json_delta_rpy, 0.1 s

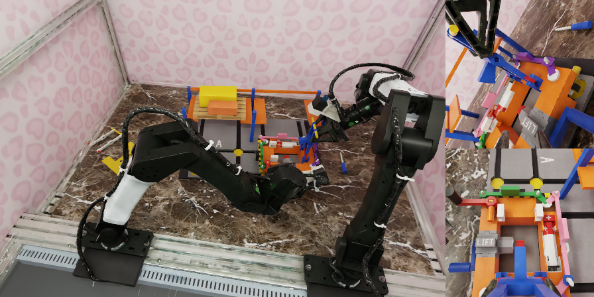R 355 -220 156, -6 72 -69, 100 9 1, 38. L 250 -167 112, 87 -39 -32, -48 -49 -73, 24. Camera -278 -32 746, 67 10 -74, 15 -99 0

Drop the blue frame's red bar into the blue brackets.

{"right": {"position": {"x": -1.2, "y": 0.5, "z": 0.2}, "rotation": {"roll": -0.3, "pitch": -0.4, "yaw": -0.7}, "grip": 0.00}}
